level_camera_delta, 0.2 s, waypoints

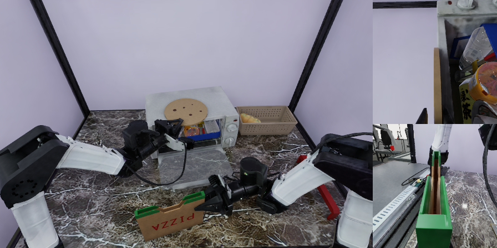R 23 562 280, -95 9 -30, -30 1 95, 15. L -30 473 545, 68 0 74, 1 100 -1, 16. Camera 684, -1 66 75, 100 2 0

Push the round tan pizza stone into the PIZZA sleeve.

R500500500500500500485 L500499500500500500492
